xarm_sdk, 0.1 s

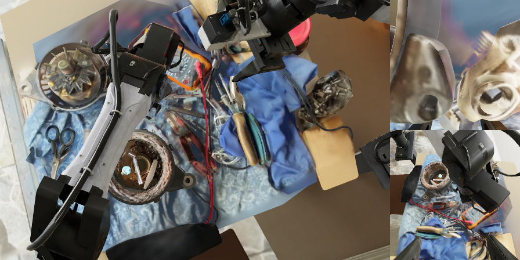R 278 -90 278, 4 69 -73, 100 -7 -1, 76. L 348 57 16, 19 9 -98, 16 -99 -6, 53. Camera 85 69 1036, 15 -8 -99, -47 -88 0
right.set_servo_cartesian([278.1, -89.6, 277.5, -179.5, -43.5, 85.7])
right.set_gripper_position(705)
left.set_servo_cartesian([348.4, 56.7, 15.5, -176.5, -11.5, 8.4])
left.set_gripper_position(495)

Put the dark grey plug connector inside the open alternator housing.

right.set_servo_cartesian([278.1, -89.6, 277.6, -179.4, -43.5, 85.7])
left.set_servo_cartesian([346.4, 55.9, 15.4, -176.8, -10.9, 8.0])
left.set_gripper_position(237)
